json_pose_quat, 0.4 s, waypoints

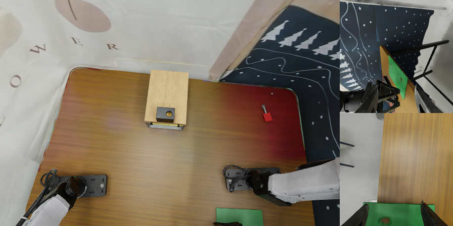R -164 -153 48, 1 42 -91, 100 -7 -2, 71. L -303 -78 83, 4 -89 -45, 1 45 -89, 50. Camera 85 -3 609, 27 -3 -96, -4 -100 2
{"right": {"position": [-0.164, -0.153, 0.048], "rotation": [0.153, -0.715, -0.665, -0.152], "gripper": 0.071}, "left": {"position": [-0.303, -0.078, 0.083], "rotation": [0.018, -0.005, 0.853, -0.522], "gripper": 0.050}}

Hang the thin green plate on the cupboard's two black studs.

{"right": {"position": [-0.161, -0.154, 0.011], "rotation": [0.139, -0.716, -0.665, -0.159], "gripper": 0.070}, "left": {"position": [-0.303, -0.078, 0.082], "rotation": [0.019, -0.005, 0.853, -0.522]}}
